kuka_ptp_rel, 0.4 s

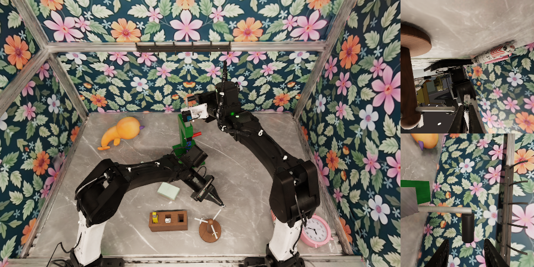R joints 23 104 94 -10 -13 -89, 501 -52 319, 75 56 -34, 33 13 94, 40. L joints -48 118 80 -26 57 -104, 195 -123 111, -46 -73 -50, 74 -63 24, 7. Camera -125 -60 885, 64 0 -77, -1 -100 -1

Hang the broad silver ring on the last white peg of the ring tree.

R: GRIP(40.3)
L: PTP_REL {A1 -0.03, A2 -0.16, A3 -0.08, A4 -0.17, A5 -0.26, A6 -0.17}
L: GRIP(0.0)
